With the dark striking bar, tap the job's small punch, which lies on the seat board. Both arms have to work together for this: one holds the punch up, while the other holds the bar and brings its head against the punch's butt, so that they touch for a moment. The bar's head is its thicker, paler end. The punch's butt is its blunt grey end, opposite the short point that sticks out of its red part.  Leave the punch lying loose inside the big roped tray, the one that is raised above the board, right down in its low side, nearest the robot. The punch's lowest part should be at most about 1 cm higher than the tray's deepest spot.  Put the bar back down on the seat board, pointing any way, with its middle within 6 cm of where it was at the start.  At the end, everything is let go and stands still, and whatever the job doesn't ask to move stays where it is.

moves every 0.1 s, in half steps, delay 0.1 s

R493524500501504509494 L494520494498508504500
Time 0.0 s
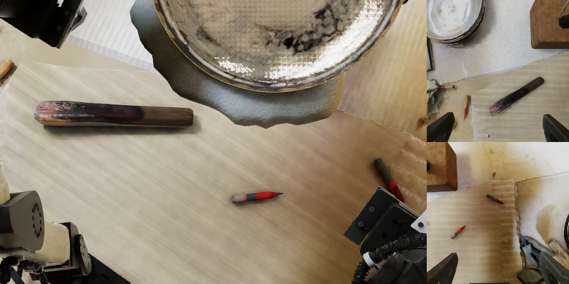C575 R560689275526588540582501443094 L448689350527588539584499445094

R486546500501510516494 L487540487498516508500
R477568501502514525490 L482562481497524514495
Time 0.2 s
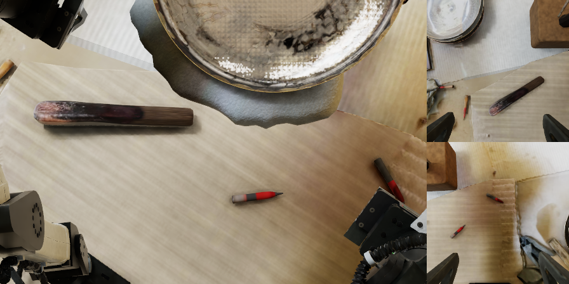C575 R559691275524589538582502443090 L448691349527589537583498444094

R470566506508520526493 L477562477502530518495
R471554507513520523500 L479544480509532518500
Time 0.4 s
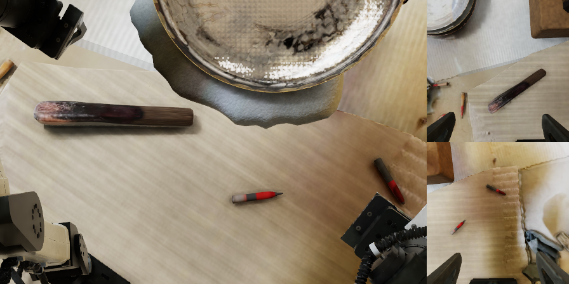C575 R558697274520592535580505441086 L447697348527591532581497442092

R470552513514522524493 L481540482512536518500
R468556517513522527493 L483542482511538517500
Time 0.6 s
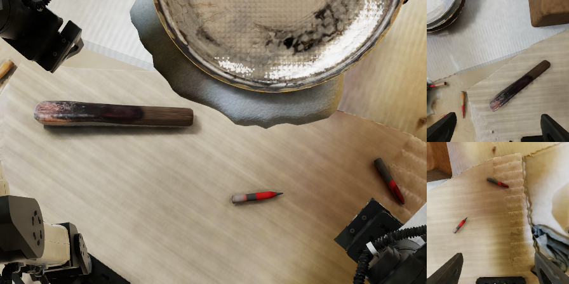C575 R556706273514593533575511435081 L446704345526593528576499435089

R467554519512522525500 L485544481508536516500
R464558522511522527493 L488546482507538517494
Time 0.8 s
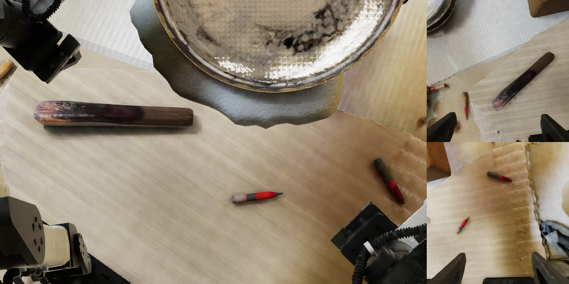C575 R554712273509594532571516431076 L445709343525593526570501429089

R461556524511522527493 L491546482507538517494
R463550524509522525500 L492542484507536517500
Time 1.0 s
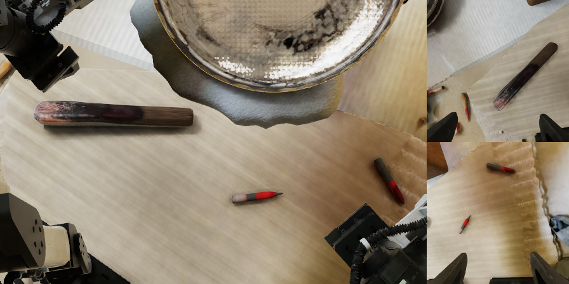C575 R551718274504595531566521427071 L444714342524594523564502423085

R458552528508524526493 L498544482506538516500
R456554532506526527493 L503544483506540516500
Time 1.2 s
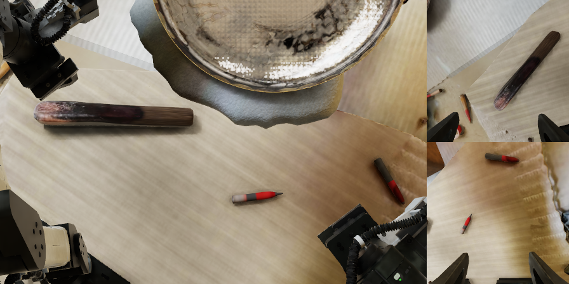C575 R549724274500595530560524424067 L444718340523595520557503418084

R458554531504524528500 L505540482504538514500
R456556534500526529493 L511538483504538514494
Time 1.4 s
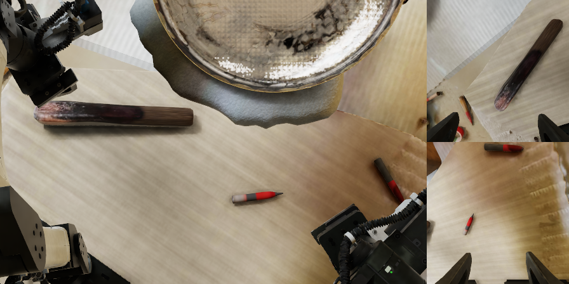C575 R545729276496595530555527421063 L443723339521596517551504414084

R452560539498528530493 L516538484503540515494
R448560542496526529500 L518538483502538513500
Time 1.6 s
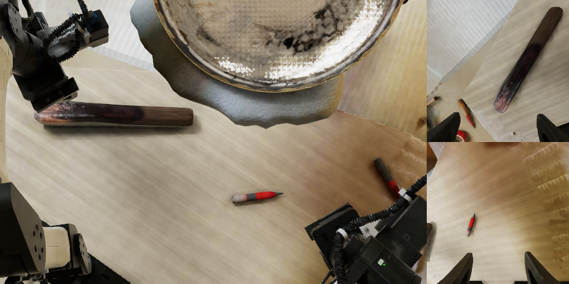C575 R542733277492595529549529418058 L444727337520597514543504410080

R445558544493528529493 L522538483502538513500
R444552549492530527493 L523540484501536512500
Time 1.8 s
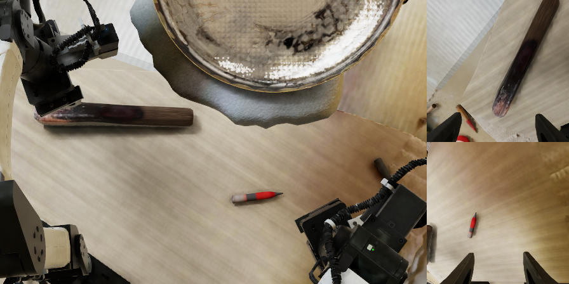C575 R538739280487595527543530415054 L445731336518598512535505406078

R441554552490530528500 L526540485499538513500
R439552553489532527493 L529542486498536511494
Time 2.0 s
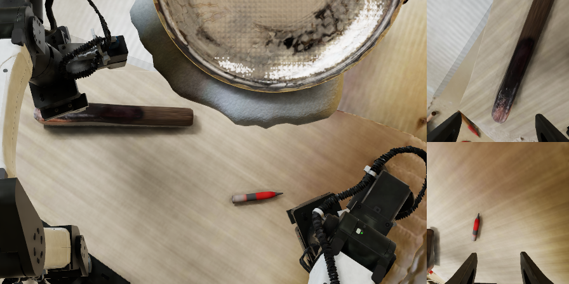C575 R534743283484595525537529412049 L447735335517598510527505404078

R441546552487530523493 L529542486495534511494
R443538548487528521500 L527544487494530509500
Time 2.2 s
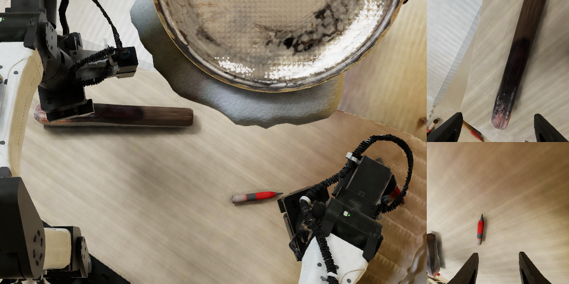C575 R530748287480595522530528409045 L450738334515598509519506402074

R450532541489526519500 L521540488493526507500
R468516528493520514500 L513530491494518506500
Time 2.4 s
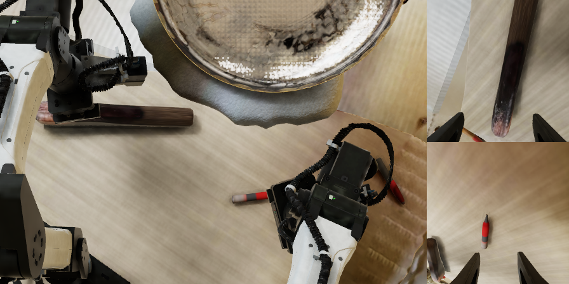C575 R527751289478596520526526407043 L452740334514599508513506401073

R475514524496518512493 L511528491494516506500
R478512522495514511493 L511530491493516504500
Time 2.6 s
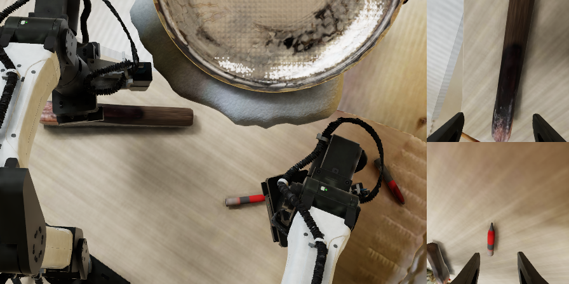C575 R524753292477595519520524405041 L453742334513599506508505400073

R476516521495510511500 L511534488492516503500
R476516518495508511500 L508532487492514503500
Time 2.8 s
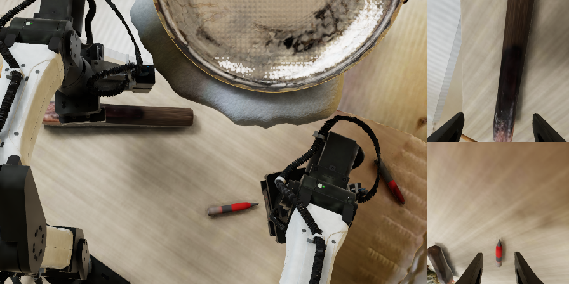C575 R523755293476595519517523404036 L454744334512599506505505400073

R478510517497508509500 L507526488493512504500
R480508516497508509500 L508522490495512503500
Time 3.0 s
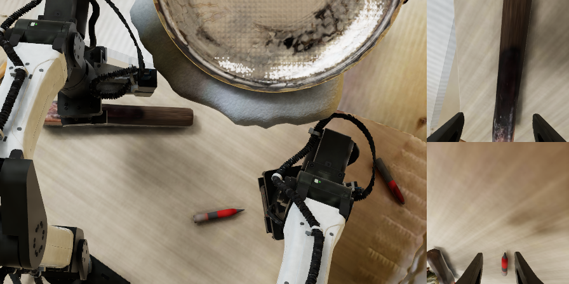C575 R523756294476595518516523404036 L454746334512599505504504400073

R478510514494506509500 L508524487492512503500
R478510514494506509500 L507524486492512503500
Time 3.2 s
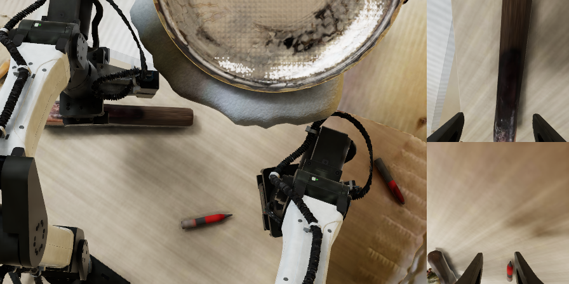C575 R522757295476595519514522404036 L455747334511599505502505400073

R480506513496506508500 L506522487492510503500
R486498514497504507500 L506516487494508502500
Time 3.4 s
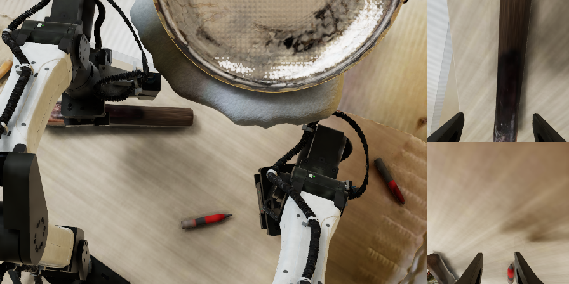C575 R521759295475595517513521403036 L455749334511599504500504400073

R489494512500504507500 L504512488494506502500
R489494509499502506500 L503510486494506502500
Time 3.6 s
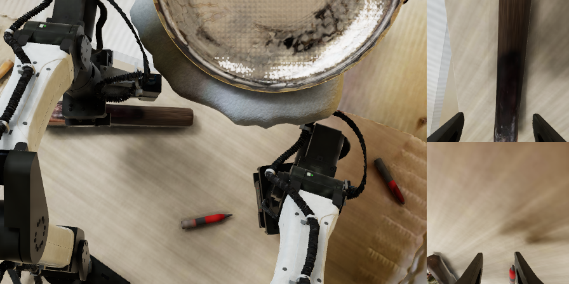C575 R521759296475595517512520403036 L455749334511599504499504400073

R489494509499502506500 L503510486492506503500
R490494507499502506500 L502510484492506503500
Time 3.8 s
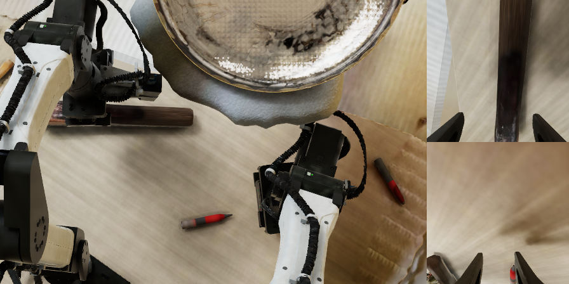C575 R520759296475595517511521403036 L455749334511599504499505400073

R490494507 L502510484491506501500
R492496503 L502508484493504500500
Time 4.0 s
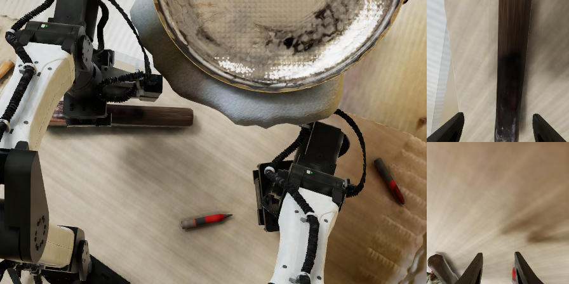C575 R520759297474595518511521403036 L456750334510599504499504400073

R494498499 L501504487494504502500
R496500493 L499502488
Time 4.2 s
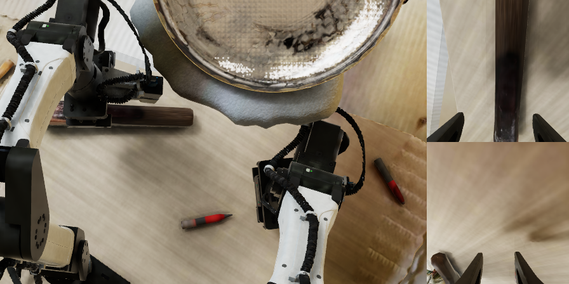C575 R520758298473595519510522403036 L456750333510599503497503400073

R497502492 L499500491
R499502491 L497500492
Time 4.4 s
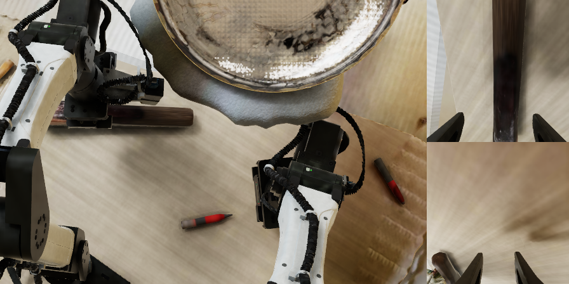C575 R519758298473594518510522403036 L456750333510599502496503400073

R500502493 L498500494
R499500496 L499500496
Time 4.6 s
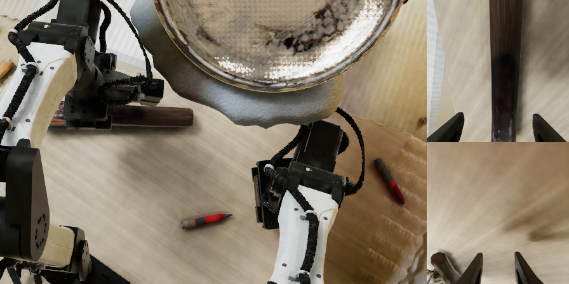C575 R519758298473595518510521403036 L456750333510600501496502400073

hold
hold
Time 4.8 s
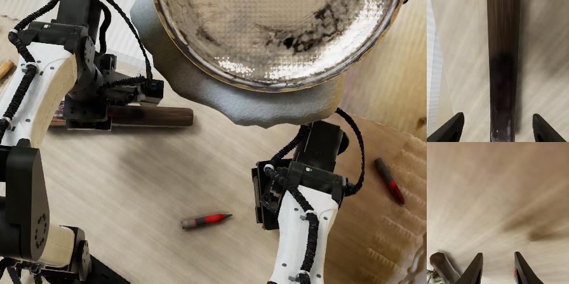C575 R519758297473595517510521403036 L456750332510600501496501400073

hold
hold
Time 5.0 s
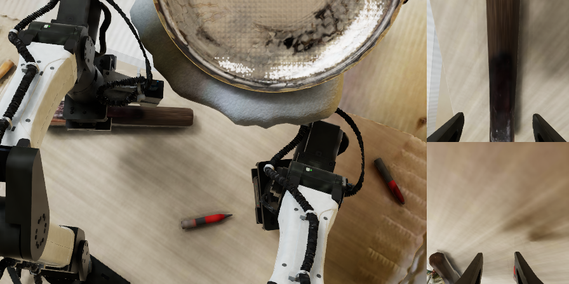C575 R519758297472595517510520403036 L456750332510600501496501400073

R499488481
R499476462502498499500
R490466439504496495500
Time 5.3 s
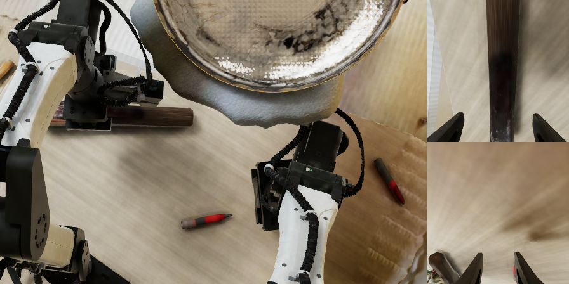C575 R519758297472595516510520402036 L456750332510600501496501400073

R482458418504496492500
R480464417503496491500
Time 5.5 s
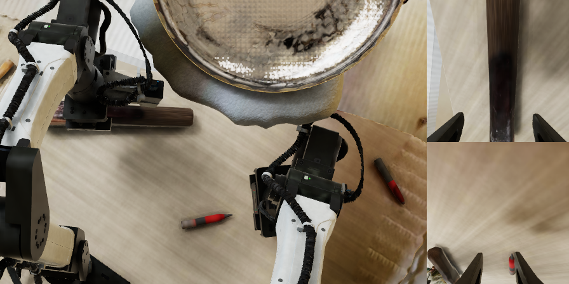C575 R518755293473595518510521403036 L456750332510600501496501400073

R466478424497494485500
R451490430491492479500
